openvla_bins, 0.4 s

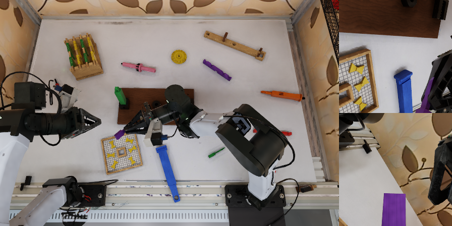R -129 51 726, -92 38 -6, -28 -76 -59, 9. L -225 31 698, 65 2 76, 72 -33 -61, 31. Camera 856, 0 -33 -94

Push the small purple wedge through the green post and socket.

127 128 128 128 128 128 0 131 147 112 174 132 158 76
